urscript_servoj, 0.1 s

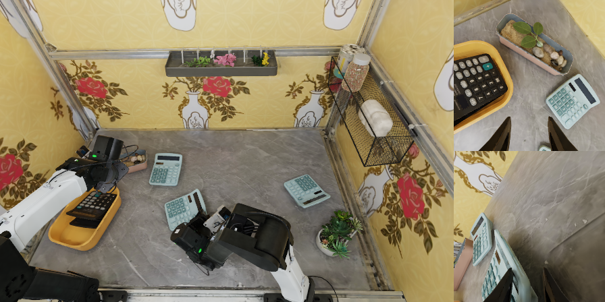R joints 66 114 43 26 54 92, 279 -8 31, 91 5 -41, -30 -61 -73, 33. L joints -15 80 65 -45 -24 -61, 346 287 186, 55 29 -78, 72 -64 28, 41. Camera -149 -120 859, 67 3 -75, 2 -100 -3
servoj([1.1547, 1.9855, 0.7424, 0.4528, 0.9386, 1.6128]) # right
rq_move(165) # right
servoj([-0.2547, 1.4026, 1.1364, -0.7823, -0.4230, -1.0668]) # left
rq_move(143) # left

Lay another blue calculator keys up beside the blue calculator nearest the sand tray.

servoj([1.1555, 1.9729, 0.7334, 0.4594, 0.9189, 1.6075]) # right
rq_move(255) # right
servoj([-0.2547, 1.4026, 1.1364, -0.7838, -0.4230, -1.0668]) # left
